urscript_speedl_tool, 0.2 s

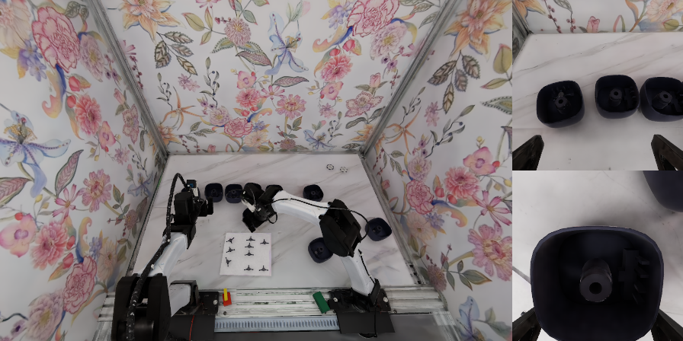R 10 860 431, -14 98 17, 75 -1 66, 95. L -238 762 477, -2 52 85, 100 0 2, 96. Camera 910, 0 77 64, 100 0 0

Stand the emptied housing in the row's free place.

speedl(in_tool([0.090, -0.004, 0.017, 0.01, 0.04, 0.00]), a=5) # right
rq_move(0) # right
speedl(in_tool([0.000, 0.000, 0.000, 0.00, 0.00, 0.00]), a=5) # left
rq_move(0) # left
